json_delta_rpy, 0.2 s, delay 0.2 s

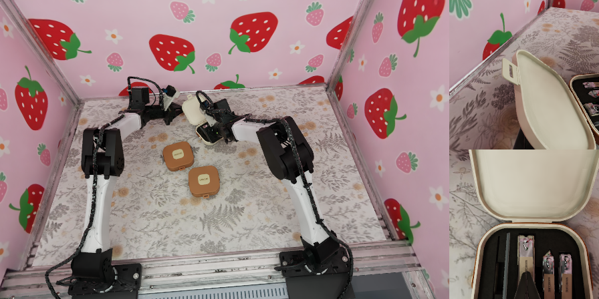R 512 -22 29, 56 38 -74, 56 -83 0, 0. L 612 87 53, 38 -85 -36, -91 -41 0, 0. Camera -136 -45 849, 56 -2 -83, -7 -100 -2

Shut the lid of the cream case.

{"left": {"position": {"x": -0.4, "y": 0.1, "z": -0.2}, "rotation": {"roll": 0.1, "pitch": 0.3, "yaw": 0.0}}}
